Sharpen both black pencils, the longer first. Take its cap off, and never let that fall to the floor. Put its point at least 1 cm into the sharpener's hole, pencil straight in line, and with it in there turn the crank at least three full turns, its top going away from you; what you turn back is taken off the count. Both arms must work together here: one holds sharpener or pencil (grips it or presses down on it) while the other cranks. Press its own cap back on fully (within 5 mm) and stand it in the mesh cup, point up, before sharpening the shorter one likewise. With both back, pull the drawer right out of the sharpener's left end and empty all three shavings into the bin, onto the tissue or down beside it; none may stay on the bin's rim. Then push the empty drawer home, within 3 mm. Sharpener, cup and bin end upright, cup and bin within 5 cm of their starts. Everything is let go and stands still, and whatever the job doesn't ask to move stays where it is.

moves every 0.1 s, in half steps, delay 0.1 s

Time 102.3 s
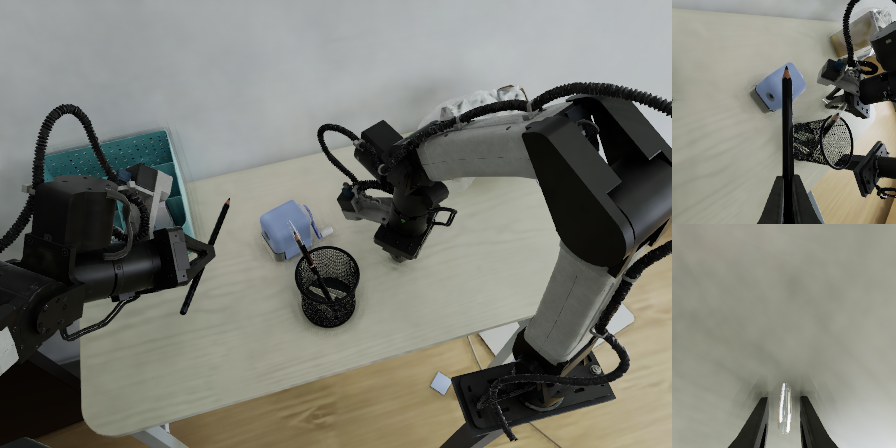C558 R530688352499600500549501587018 L463649329555565552581443485006

R498498500500500500494
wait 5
R503490495498500500500
R506482491496500499500
R490460492491510502500
R471438494489518506500
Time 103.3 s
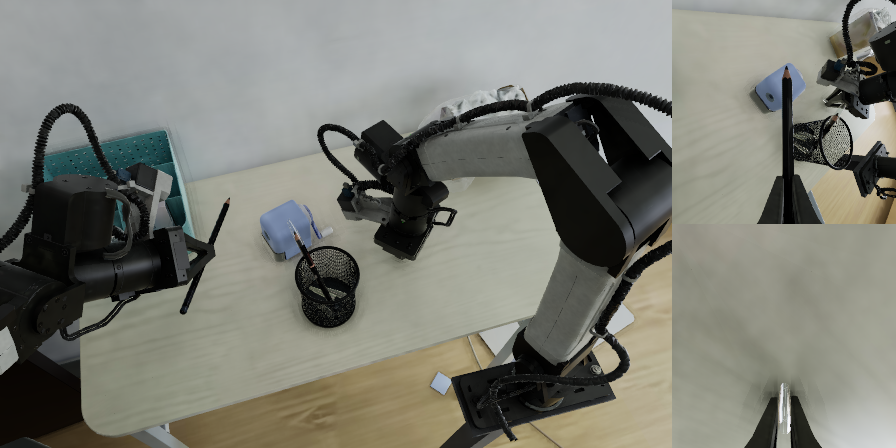C558 R530688352500600499549501587010 L463649329555565553581443485006

R426416511486544516500
R391406520485566523500
R365410520478582528500
R357418517471592529500
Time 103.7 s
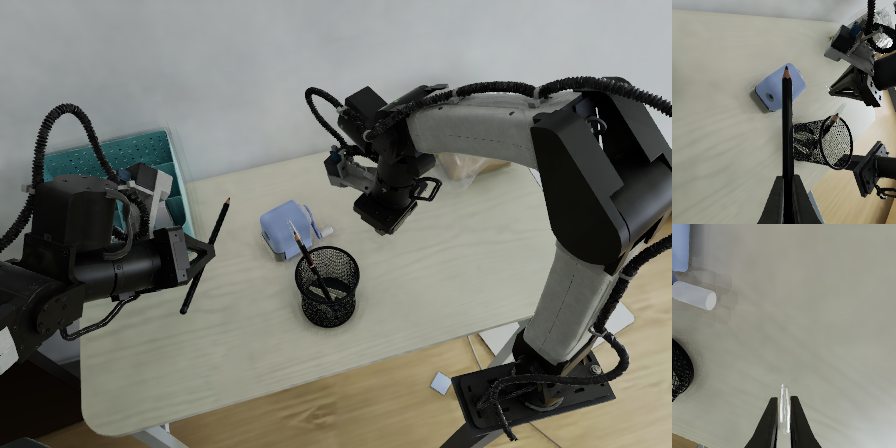C558 R516675359489599501567507574010 L463649329555565553581443485006

R357422517467600528500
R357420519467604530500
R356418523469606530500
R356418525469606532500
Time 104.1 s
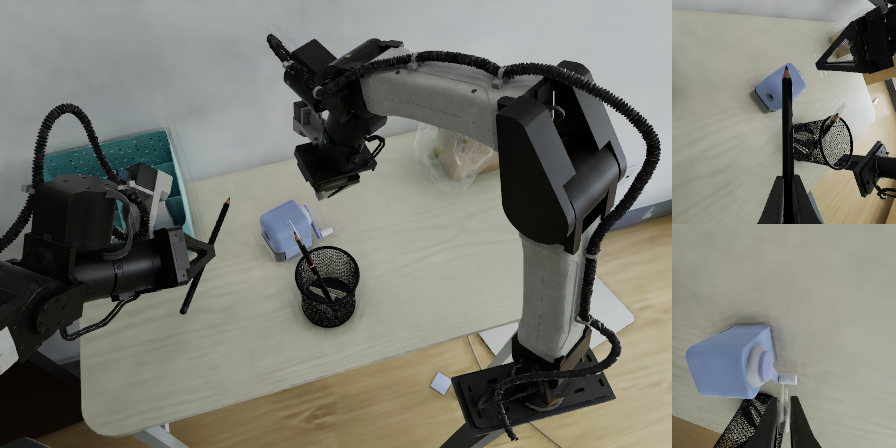C558 R495664365475597501588523541010 L463649329555565553581443485006

R367426519471598531500
R379434509471592529500
R415456486475570521500
R444472468481554514500
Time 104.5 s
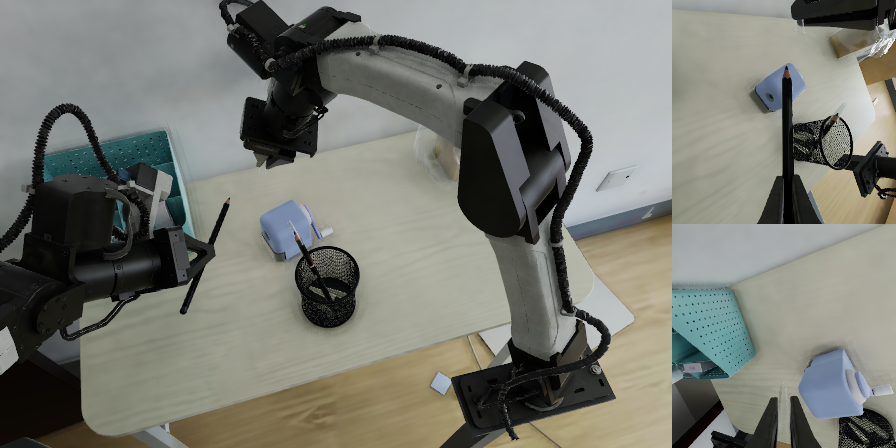C558 R474653370461592507592539497010 L463649329555565553581443485006

R471488463486534507500
R482490468491524506500
R493490484497516505500
R495484495501510506500
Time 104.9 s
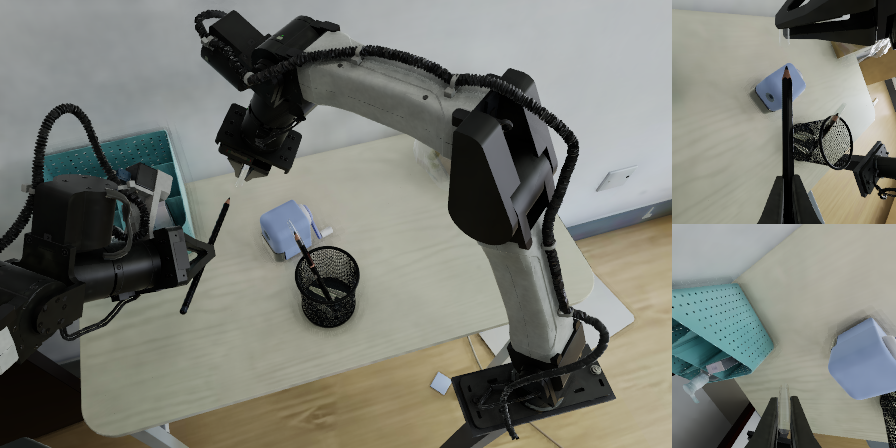C558 R470654363462593504590538478010 L463649329555565553581443485006

R491472502505506507500
R491468504506504509500
R491468504508504510500
R491468504508504510500
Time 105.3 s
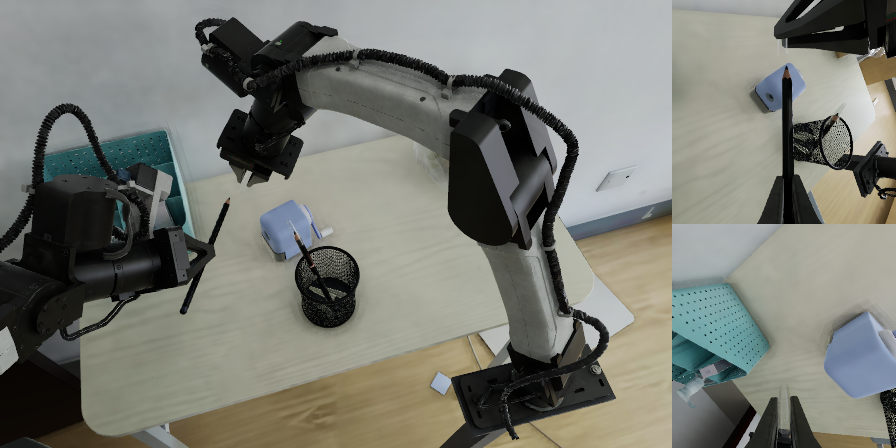C558 R470655363462593504589537476010 L463649329555565553581443485006

R491468504507502508500
R494472501505500507500
R496482501
R496488501
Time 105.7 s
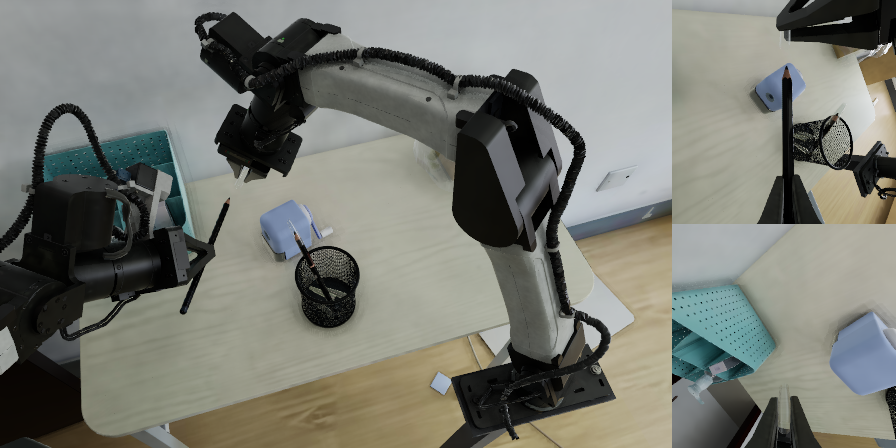C558 R469652363460591506588540476010 L463649329555565553581443485006

R496492501
R498496502
R498496502
R498496502
R498496502
R498496502
R498496502
hold
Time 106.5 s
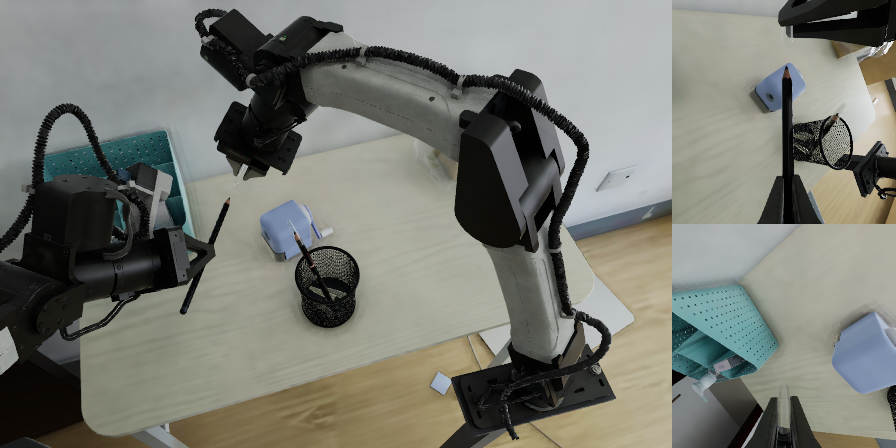C558 R469651364459591507588541476010 L463649329555565553581443485006

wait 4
R499502496
R498502491
R497502485500498498500
R494502478500496498500
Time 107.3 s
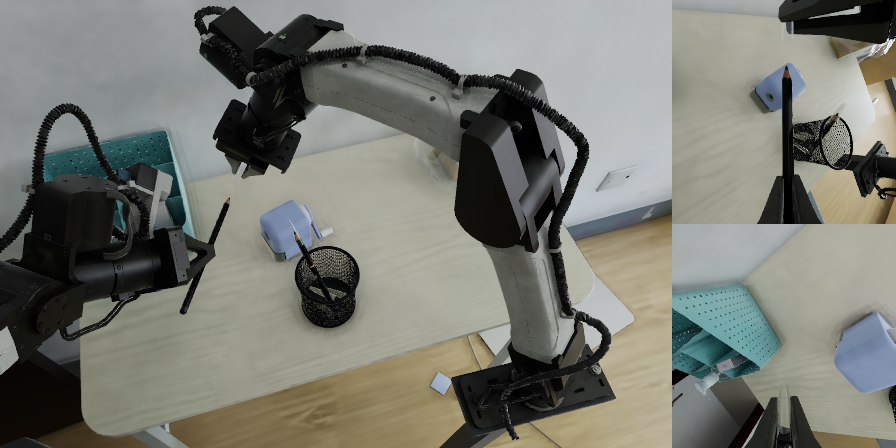C558 R469650363459591507588542476010 L463649329555565553581443485006

R495500476
R498502479500496498500
R502500482
R504502482498496498500
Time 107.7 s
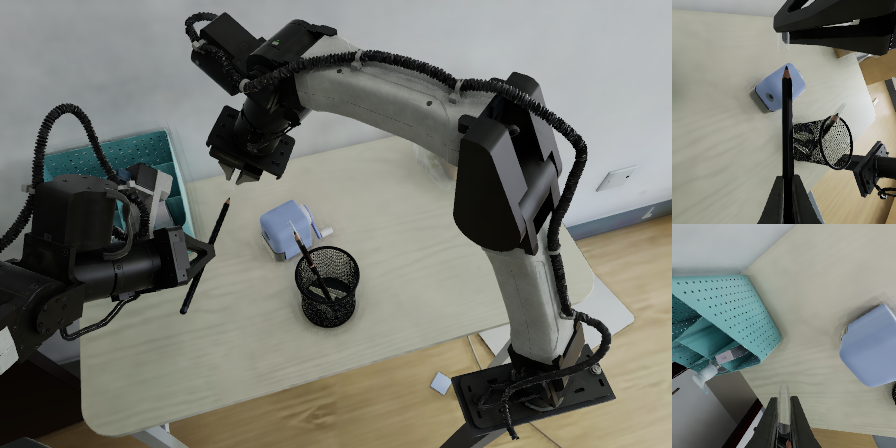C558 R467650361458591506588542479010 L463649329555565553581443485006

R504504482
R504506480
R504508482
R506508483
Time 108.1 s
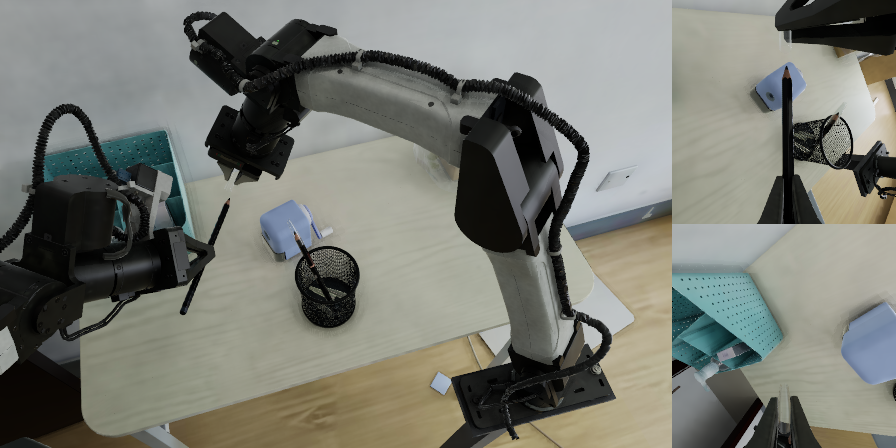C558 R467650360458591506588542479010 L463649329555565552581443485006

R506508483
R506508483
R506508483
R505510485
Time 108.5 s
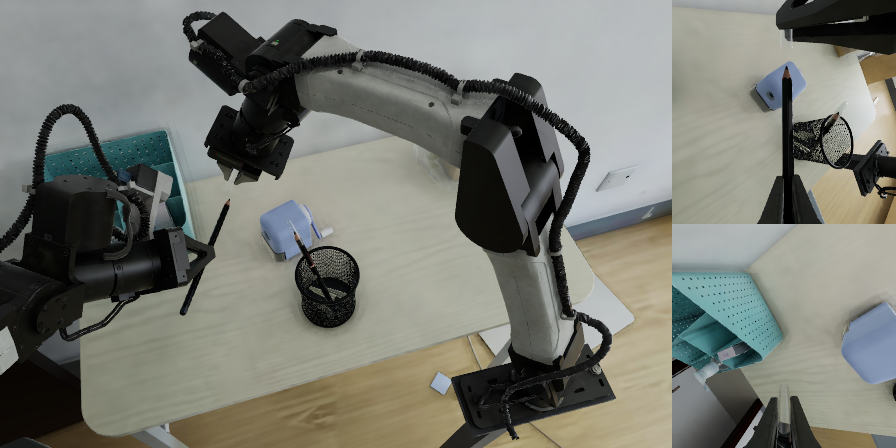C558 R467649360458591507588542480010 L463649329555565552581443485006

R505510487 L502496502
R502512488 L499496504
R501508488 L499496504
R500506490 L499496504
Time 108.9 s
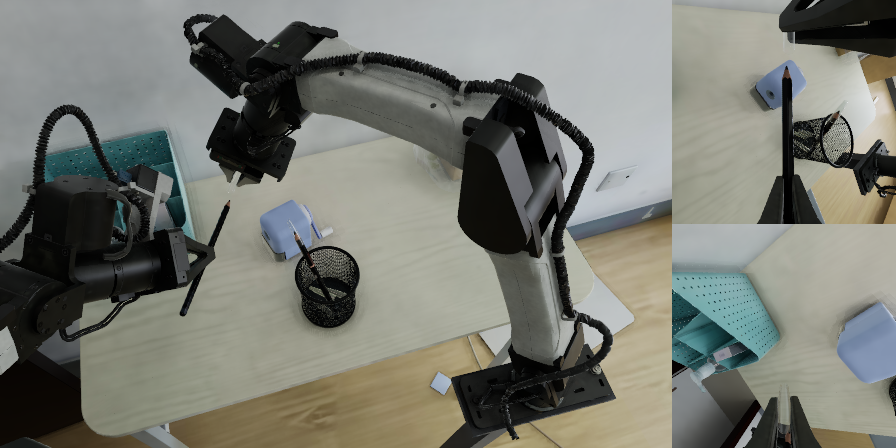C558 R468650359460591507589541480010 L463649329555565551581443485006

R498502491 L501496504
R498500491 L501496504
R497500493 L501496506
R497500493 L499496506
R497500493 L499496506
R497500493 L501496504
R499500494 L501496504
R499500494 L499496504
R499500494 L499496506
R499500494 L501496504
R499500494 L501496504
R499500494 L501496504
R499502496 L501496504
R500502500 L501496504
R500504502 L501496504
R501506504498502500500 L501496504
R502506502 L501496504
R500508498498500500500 L499496504
R500508492 L501496504
R499508487498496498500 L502496502
R499506485 L502496502
R496502483
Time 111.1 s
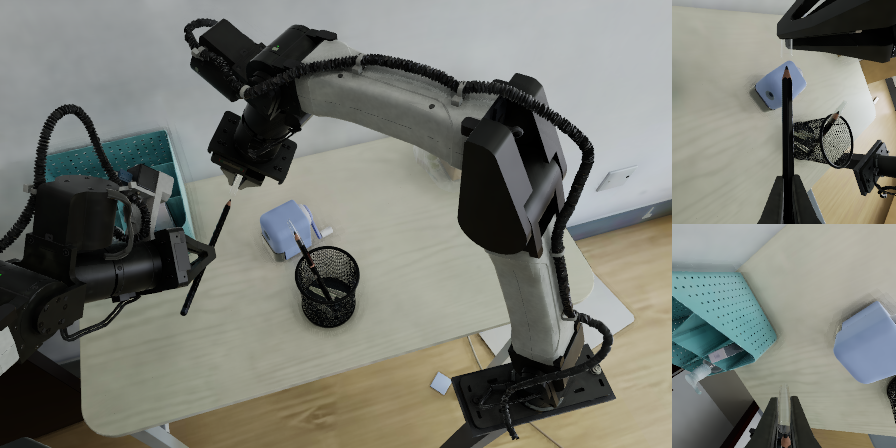C558 R467651357460591505589540480010 L463649330555565553581444485006

R508506512 L502500492
R517506528505508497500 L504500489
R518506532505508497500 L504500489
R518506532505508497500 L504500489
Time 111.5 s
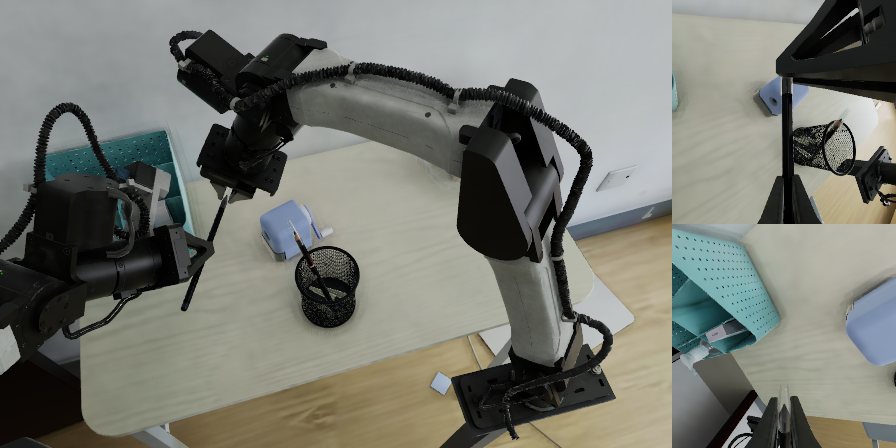C558 R465651353459591502590541483010 L462649331554565554582444487006

R518506532505508497500 L506500489
R518506532505508497500 L504500489
R516506530505506497500 L504500489
R513506527505506497500 L504500491
R510504522505504497500 L502500492
R503504515 L501500494
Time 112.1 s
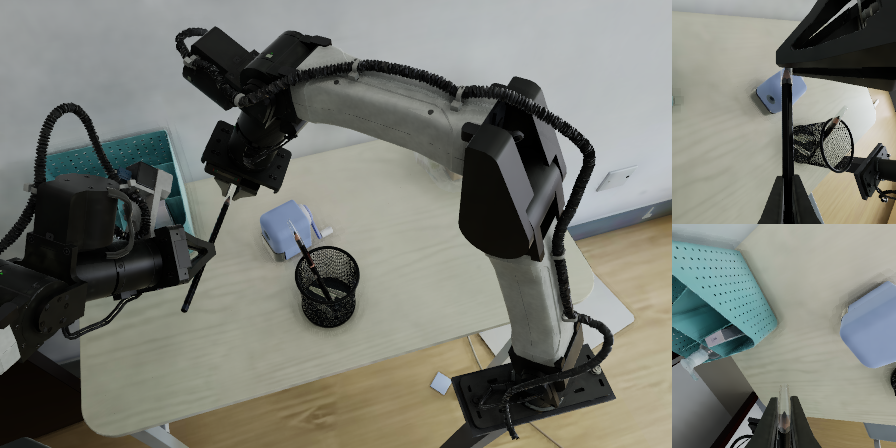C558 R467651355460591503590540480010 L463649330555565553581443485006

R500504508 L499500496
R498502508
R496502507
R496502507
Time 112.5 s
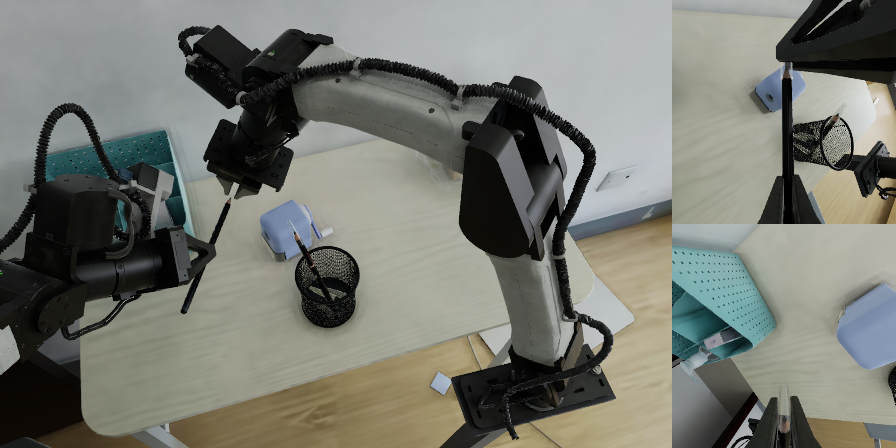C558 R467651355460592502590540480010 L463649330555565552581443485006

R496502507
R496502507
R497502505
R497502505
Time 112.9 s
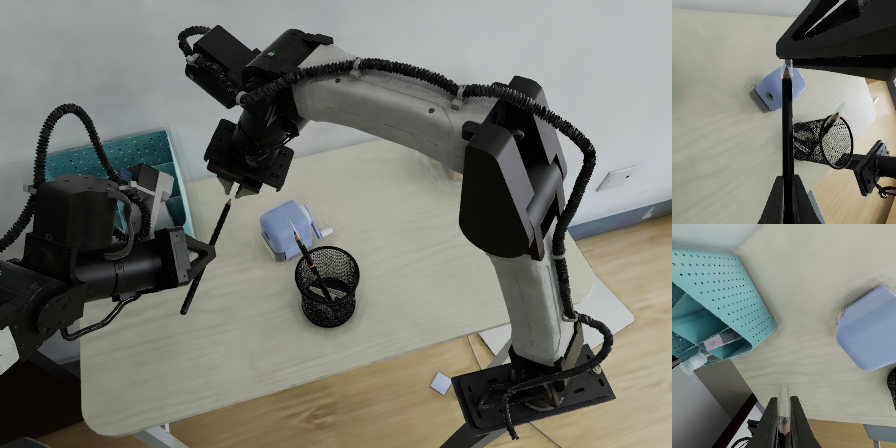C558 R467651355460592503590540481010 L463649329555565552581443485006

R497502505
R497502505
R495500503
R495500503
R495500503
R497500503
R495500503
R495500503
R495500503
R497502503
R498504502
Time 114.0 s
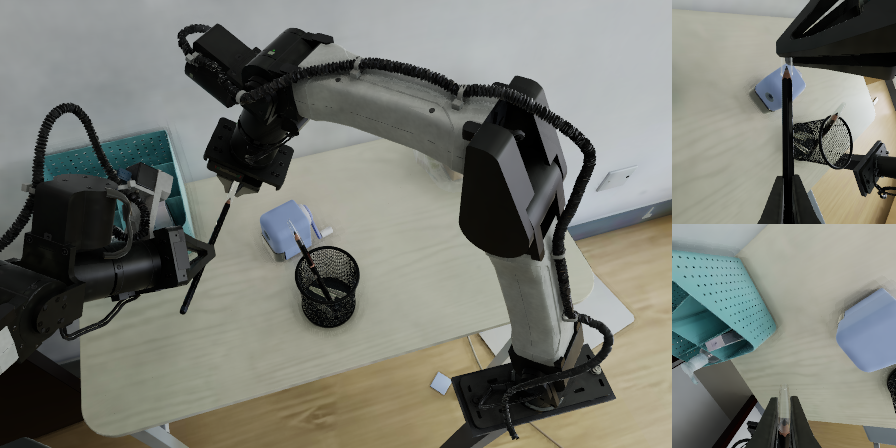C558 R467650356460592504590540481010 L463649329555565552581443485006

R498504502
R498504500
R497502495498502502500
R496502491495502503500
R495500485493504503500
R495500476493504505500
R493500468493504505500
R491500457493504503500
R494498454493504503500
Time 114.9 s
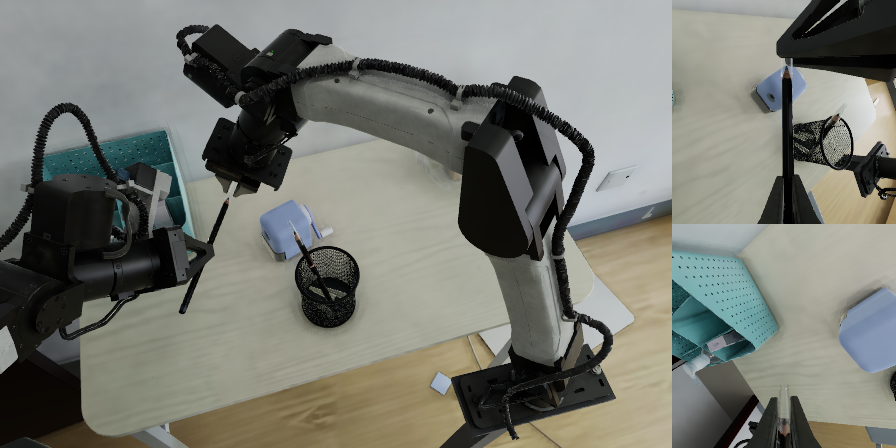C558 R466651355460591504590540481010 L462649329555565553581443486006

R497496456493504503500
R499492459493502505500 L503496503
R500488461495502505500 L505494505
R500486463495500505500 L505492507507500497495
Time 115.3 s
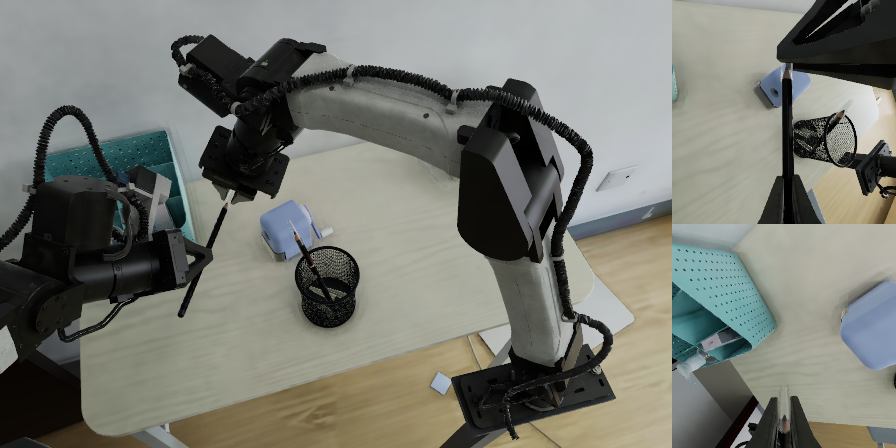C558 R466652354461592504590539479010 L462650329554567551582444487006

R500486463495500505500 L505492507507500497495
R500486463495500505500 L505492507507500497495
R500486463495500505500 L505492507507500497495
R501486465493500503500 L505492507507500497495
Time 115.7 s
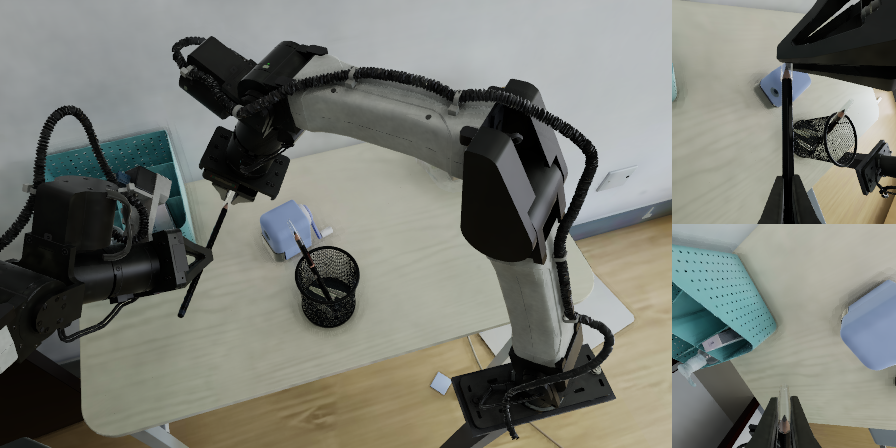C558 R466652353460592506589540479010 L462650329555566551581443487006

R498488469491498502500 L503494507
R499494477492498500500 L499498504
R504500491489502502500
R504500491489500502500
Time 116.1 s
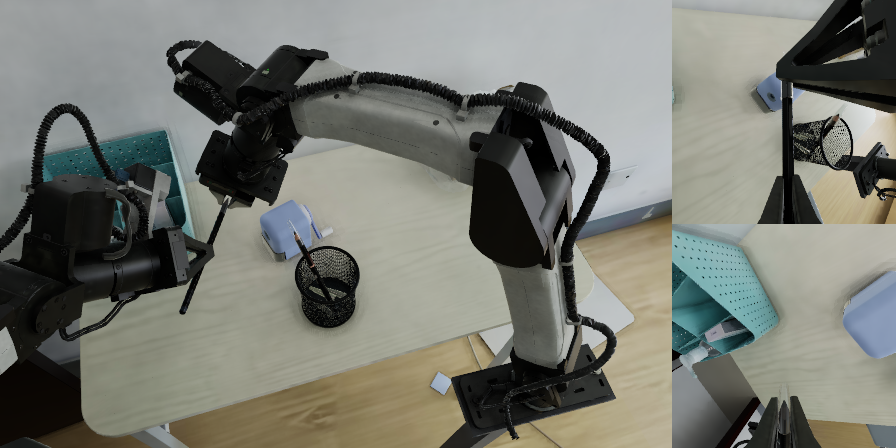C558 R465651351460591507589541480009 L462649329555565553581443486006

R502500490489500502500
R502498490491500502500
R502500490492500500500
R502498492492500500500
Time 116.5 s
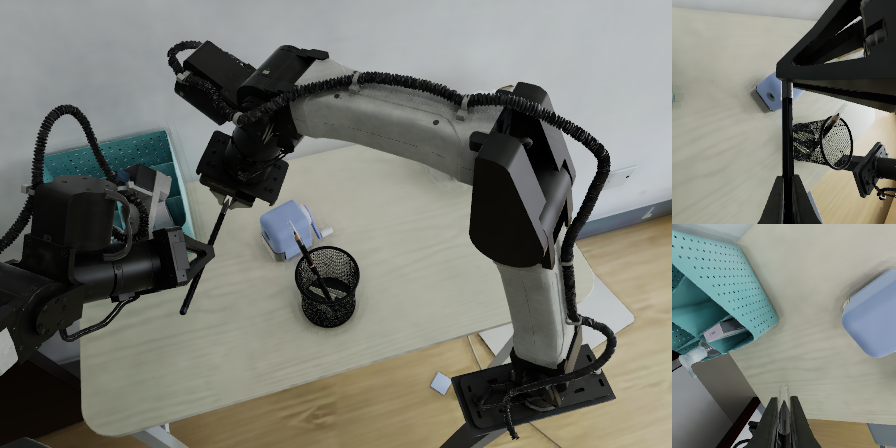C558 R466651351460591506589541480009 L463649329555565553581443486006

R502498492494500501500
R499498494
R499498494
R499498494
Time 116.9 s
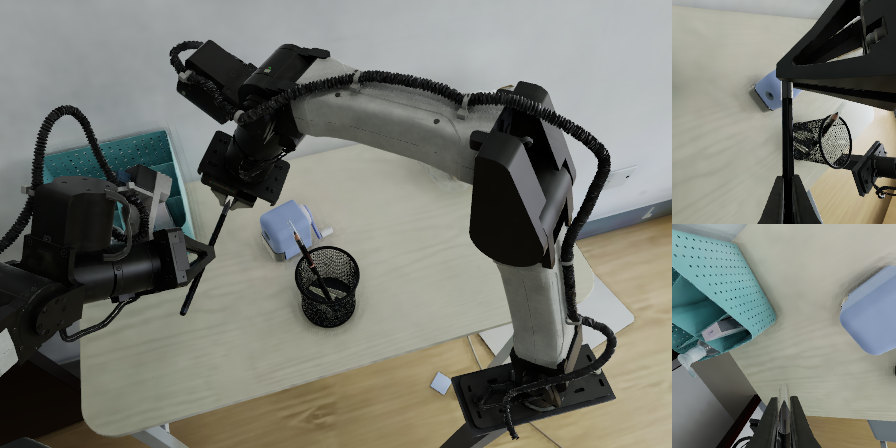C558 R466651350460591504589540479009 L463649329556565552580442486006

R499498496
R499498496
R497498495
R497498495
R497498497 L497502503
R497498497 L497502503
R497498497
R497498497 L497502503500498502535
R497498497 L497502503500498502535
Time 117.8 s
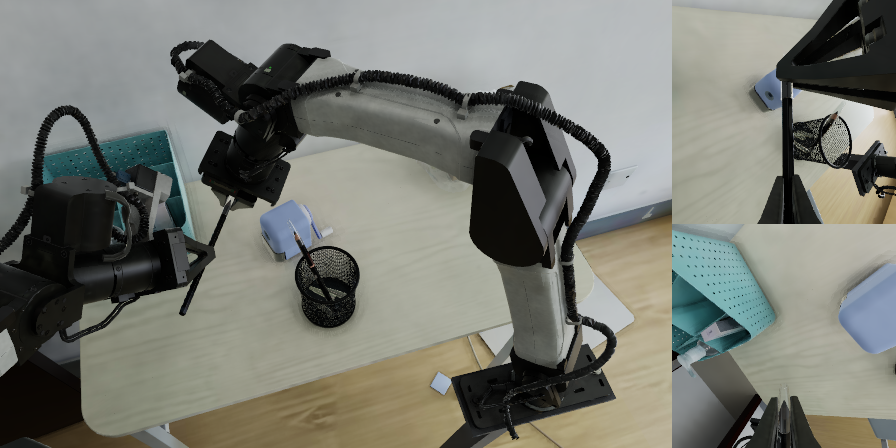C558 R466651349459591503589540477009 L463649329556564553580442484011

R499498504 L497506497496498501524
R513502535518504494500 L492528480483498504500
R518504549520506492500 L491536474478498506500
R518504549520508492500 L491536474478498506500
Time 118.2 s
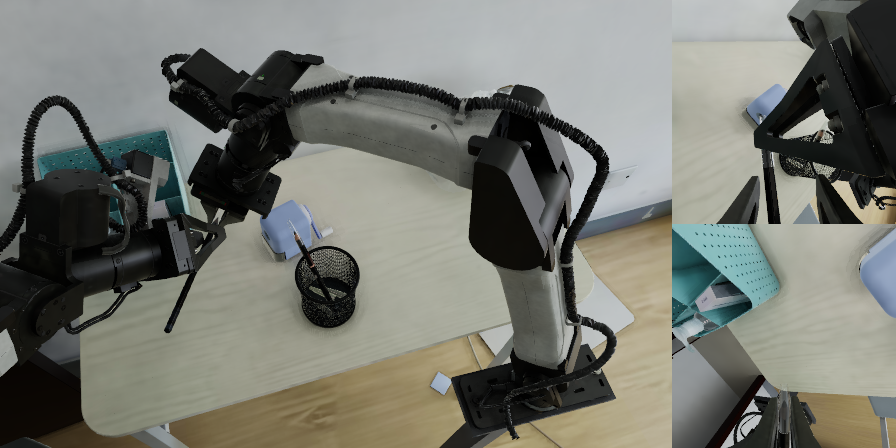C558 R463650342456589493588542478010 L464644333557557559579442479040

R517504545520506492500 L487536465474500507500
R514504538520506492500 L482534457472500506500
R504490529525496505500 L474516449476500505500
R495476523531488519500 L468496448483500504500
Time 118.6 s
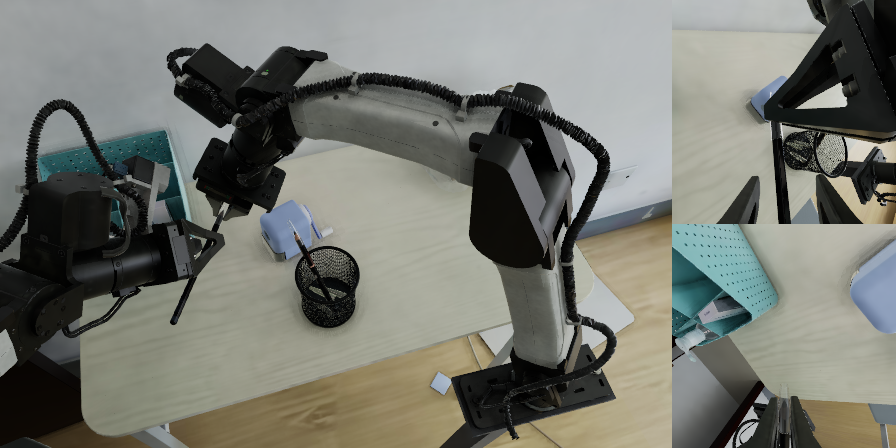C558 R465650346457590497588541478010 L463647331556561556580443482040

R502456509543468536500 L466482450493496503500
R508436500555454550500 L467480454498494500500
R516422491565440559500 L479494457498496500500
R511414486570430566500 L484514462496494499500
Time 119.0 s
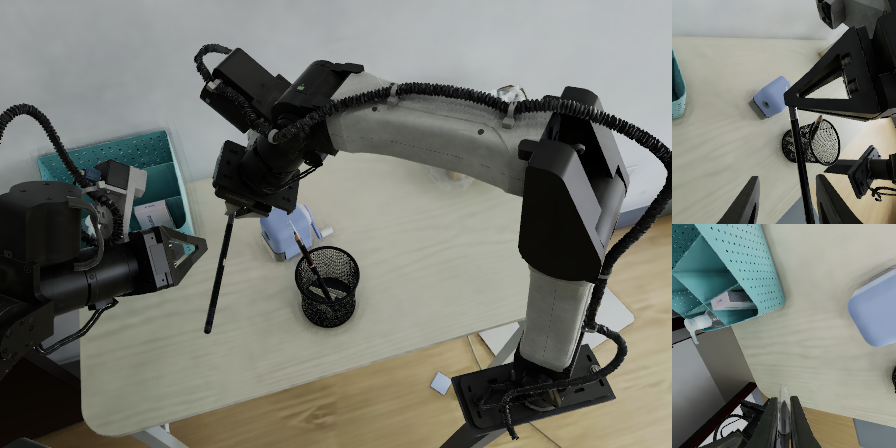C558 R469647345447585504585553499010 L459640326555557561580443481040

R511416478569422568500 L488536469487496501500
R510420471571418568500 L491548474483496504500
R514422464571416568500 L492542482481496504500
R517420459573414569500 L494540482481496502500
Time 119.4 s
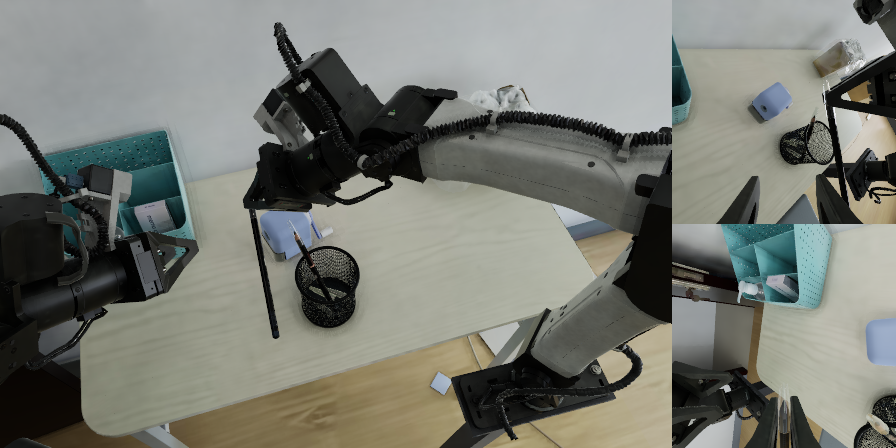C558 R477638342424565503560568542010 L458638324555554564580444479040

R522418456573414571500 L494540482481496502500
R526420452573412571500 L494540482481496502500
R530428453571416568500 L494536482483498503500
R532434454570420564500 L497526487487498501500
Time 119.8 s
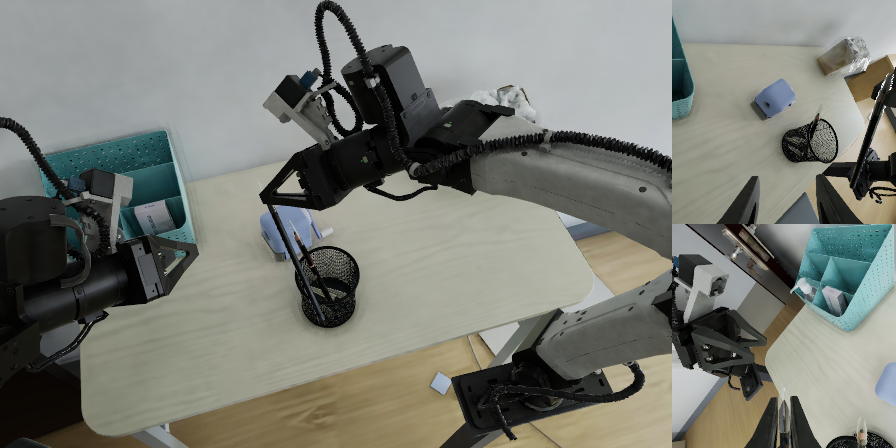C558 R482629338410542489519562576010 L457640324554556563580443482040

R526450463561438552500 L498516491492500500500
R518464471551454539500 L499506496
R511478478535470528500
R506484481523480519500
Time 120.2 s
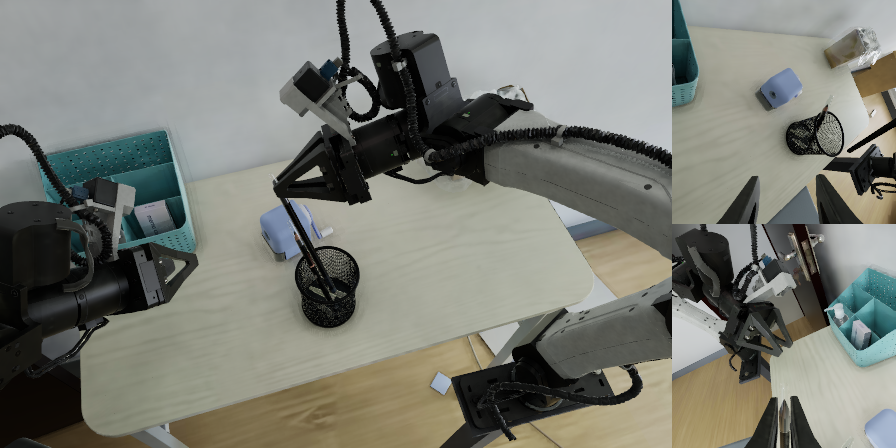C558 R486622336408528474487541590010 L457643322553560560581443485040

R503490486513486515500
R501492488508490512500
R500492490506492509500
R500494492506494509500
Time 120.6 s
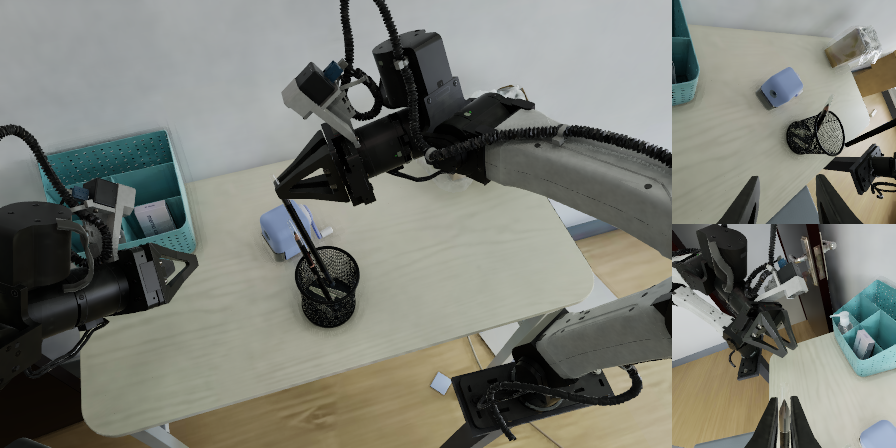C558 R486621335408526470481535592010 L457643322553560560581443485040

R502496492505494507500
R501500494501496504500
hold
hold
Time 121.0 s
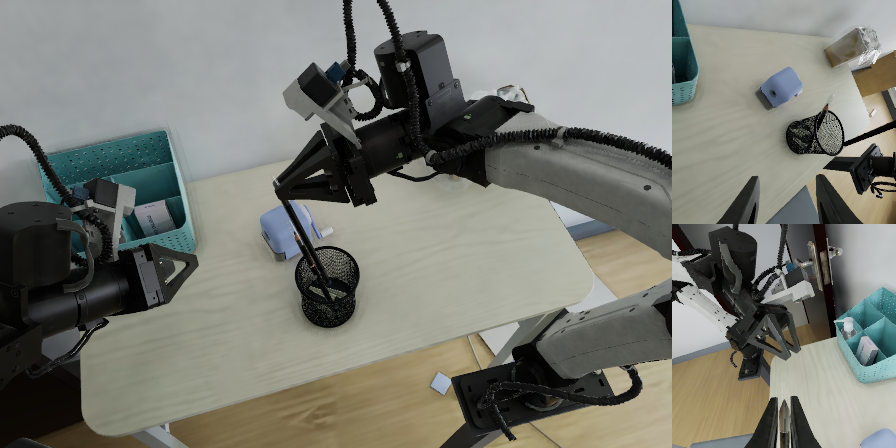C558 R486620334408523468477533592010 L457643322553560560581443485040

hold
hold
hold
R499502506502502502500
R496500509505502507500
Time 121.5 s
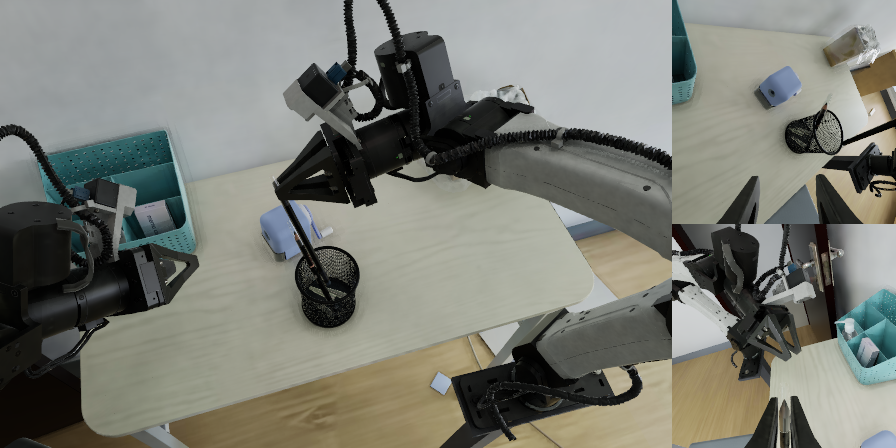C558 R486620334408523468476532592010 L457643322554560560581443485040

R496514511506502509500
R493526513506502511500
R494552511502502509500
R494570511
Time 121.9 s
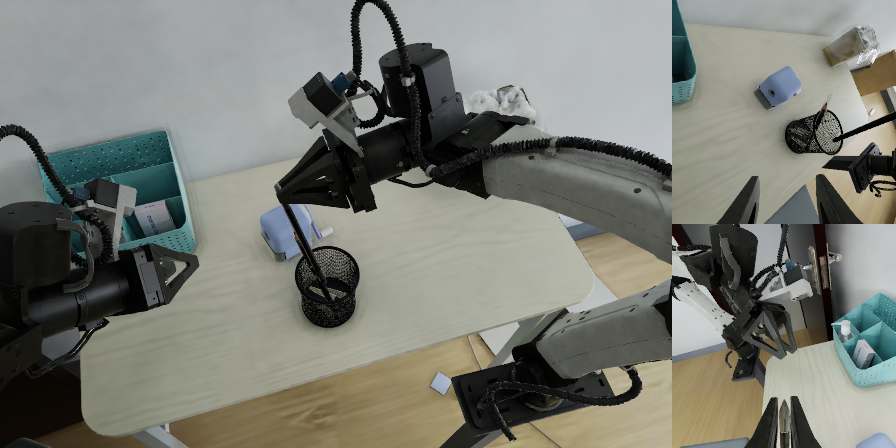C558 R487624335407520469476528593010 L457643322554560560581443485040

R492584510
R491592512
R492582510498502498500
R494568511497502497500
